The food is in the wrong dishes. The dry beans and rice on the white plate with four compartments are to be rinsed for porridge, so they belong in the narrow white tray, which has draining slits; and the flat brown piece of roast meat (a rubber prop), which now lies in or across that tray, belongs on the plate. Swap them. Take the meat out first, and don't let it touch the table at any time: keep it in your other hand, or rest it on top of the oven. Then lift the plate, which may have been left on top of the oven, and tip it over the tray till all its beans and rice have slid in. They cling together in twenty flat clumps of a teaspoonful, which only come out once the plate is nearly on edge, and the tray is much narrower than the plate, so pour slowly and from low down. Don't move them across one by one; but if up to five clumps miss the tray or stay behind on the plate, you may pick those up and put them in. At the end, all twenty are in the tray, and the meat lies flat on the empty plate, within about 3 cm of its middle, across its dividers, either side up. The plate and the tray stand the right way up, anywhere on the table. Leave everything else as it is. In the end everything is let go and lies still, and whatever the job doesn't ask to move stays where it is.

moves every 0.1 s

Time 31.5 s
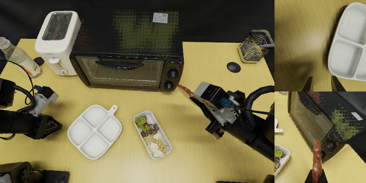C562 R530586290443540572559460570010 L428624282536591518590471467028

R475499494513502489491 L476456525510504501500
R474498494514502488491 L476459522509504501500
R474496494514501489491 L478462521509504501500
R473495494515500489491 L482468518509504501500
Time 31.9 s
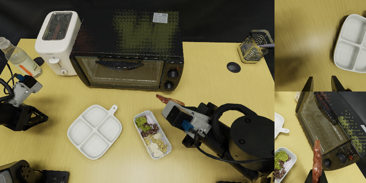C562 R518588286443540572549445568010 L421615286537591520590471466028

R471490494516499490491 L486474516508504501500
R470489493516498491491 L489477514507503501500
R468488494516498491491 L492481512506502501500
R465487493516497491491 L495484511506501502500
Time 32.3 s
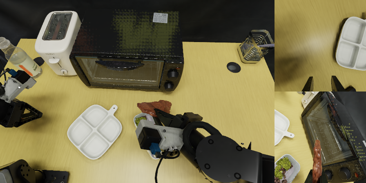C562 R506590281442536573537432563010 L418612288538590521589471464028

R467488493515497491491 L496486510506501502500
R466491493515495491491 L496486510505500501500
R464493493515495491491 L497486509505500501500
R465495493514494491491 L496486510505500501500
